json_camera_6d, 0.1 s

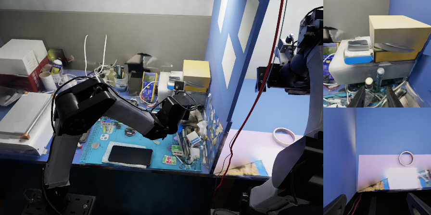R 325 -53 624, 5 29 95, 99 9 -7, 92. L 72 -30 855, 25 -49 84, 97 17 -19, 33. Camera 709, 0 -72 -69
{"right": {"position": [0.325, -0.053, 0.624], "rotation": [0.104, -0.952, 0.289, 0.993, 0.087, -0.074], "gripper": 0.092}, "left": {"position": [0.072, -0.030, 0.855], "rotation": [0.052, -0.854, -0.517, 0.967, 0.171, -0.186], "gripper": 0.033}}

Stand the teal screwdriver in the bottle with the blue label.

{"right": {"position": [0.325, -0.053, 0.624], "rotation": [0.104, -0.952, 0.288, 0.994, 0.087, -0.074], "gripper": 0.092}, "left": {"position": [0.078, -0.026, 0.859], "rotation": [0.078, -0.861, -0.503, 0.967, 0.188, -0.171], "gripper": 0.033}}
